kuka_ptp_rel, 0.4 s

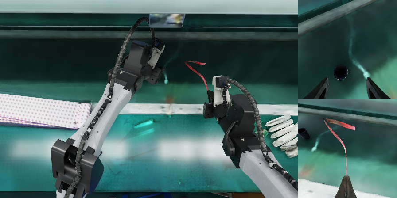R joints 2 103 54 16 -6 -7, 488 -219 103, 84 12 -54, 18 -98 5, 1. L joints -22 149 136 -32 9 8, 610 -22 80, 58 -40 -71, -56 -83 2, 62. Camera 252 1 683, 35 0 -94, 1 -100 0

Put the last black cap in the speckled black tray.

R: PTP_REL {A1 0.04, A2 -0.20, A3 -0.33, A4 0.49, A5 0.18, A6 0.06}
R: GRIP(0.0)
L: PTP_REL {A1 -0.46, A2 2.36, A3 2.44, A4 0.13, A5 -0.67, A6 -0.34}
L: GRIP(62.7)
